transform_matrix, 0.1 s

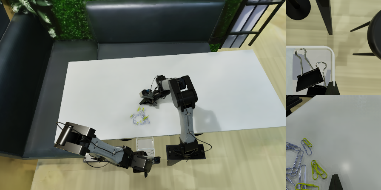R 303 10 14, -26 88 -40, 96 28 -2, 0. L -46 -5 -18, 3 -40 -91, -100 -5 -2, 2. Camera -134 -10 965, 46 1 -89, -2 -100 -2
right matrix: -0.091 0.961 -0.262 0.303 0.394 0.276 0.877 0.010 0.915 -0.024 -0.404 0.014; gripper: 0.000
left matrix: 0.037 -0.999 0.034 -0.046 -0.913 -0.048 -0.404 -0.005 0.405 -0.016 -0.914 -0.018; gripper: 0.002

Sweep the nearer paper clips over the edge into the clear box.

right matrix: -0.087 0.959 -0.268 0.302 0.397 0.280 0.874 0.009 0.914 -0.031 -0.405 0.013
left matrix: 0.038 -0.999 0.019 -0.046 -0.909 -0.043 -0.414 -0.007 0.414 -0.002 -0.910 -0.014; gripper: 0.000
